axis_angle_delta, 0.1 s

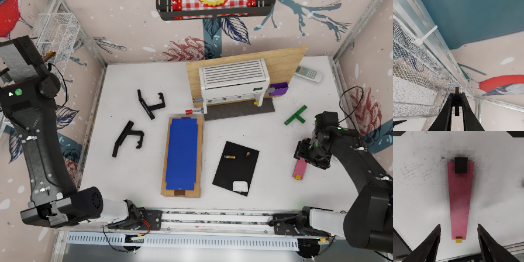R 228 -336 40, 3 -1 -100, -40 -92 0, 62. L 344 536 407, 38 83 -41, 36 28 89, 16. Camera 0 5 853, 39 8 -92, 3 -100 -8

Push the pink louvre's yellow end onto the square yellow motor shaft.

right position: -1.4 0.3 -1.4; rotation: 0.24 0.97 -0.04 3.0; gripper: 6.2
left position: -0.3 -0.2 -0.4; rotation: 0.38 -0.93 0.00 2.8; gripper: 0.9
